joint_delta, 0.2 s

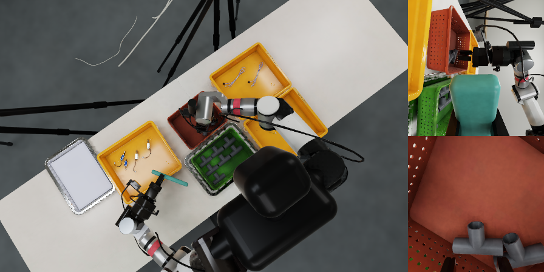R joints -86 -24 69 -53 -78 71 -79, 408 -22 78, -6 11 -99, 58 -80 -13, 37. L joints -7 40 19 -80 122 82 101, 300 279 197, 56 -81 -18, 10 -14 98, 28. Camera 244 81 1271, 9 -6 -99, -58 -81 0

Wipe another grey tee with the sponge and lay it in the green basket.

R505523504539500490472501 L500500500500500500500472
